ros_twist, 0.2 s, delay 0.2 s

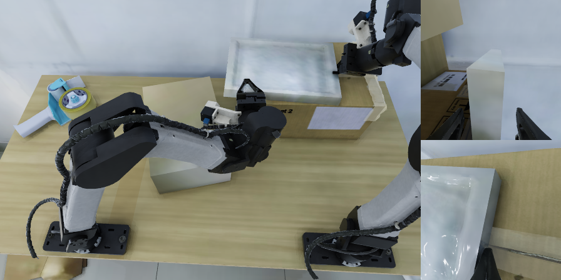R 425 -312 183, 50 29 -82, 12 -96 -26, 0. L 338 -67 180, 99 7 -9, 9 1 100, 60. Camera -126 -10 710, 52 4 -86, 5 -100 -2

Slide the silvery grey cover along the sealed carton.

right_twist: {linear: {x: 0.002, y: -0.002, z: -0.003}, angular: {x: 0.00, y: 0.03, z: -0.01}}
right_gripper: {position: 0.000}
left_twist: {linear: {x: -0.002, y: 0.006, z: 0.000}, angular: {x: -0.02, y: 0.00, z: 0.04}}
left_gripper: {position: 0.060}
